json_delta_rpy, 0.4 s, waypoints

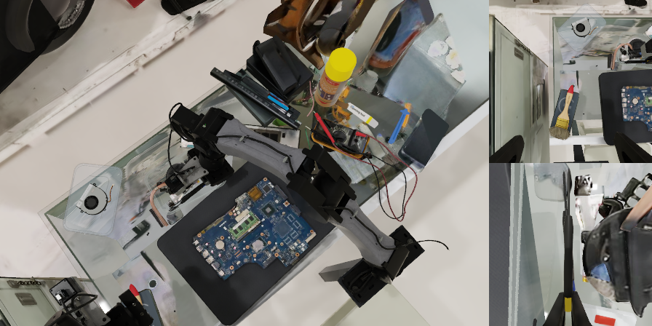R 418 -29 24, -12 31 -94, 99 -2 -13, 7. L 274 273 298, 46 0 -89, -1 -100 0, 91. Camera 161 59 1133, 20 -16 -97, -62 -78 0

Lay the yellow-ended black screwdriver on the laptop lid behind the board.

{"right": {"position": {"x": -3.0, "y": 1.8, "z": 14.5}, "rotation": {"roll": -0.3, "pitch": -0.7, "yaw": 0.1}, "grip": 0.01}, "left": {"position": {"x": 0.2, "y": 0.2, "z": -0.3}, "rotation": {"roll": 0.0, "pitch": 0.1, "yaw": 0.0}, "grip": 1.00}}
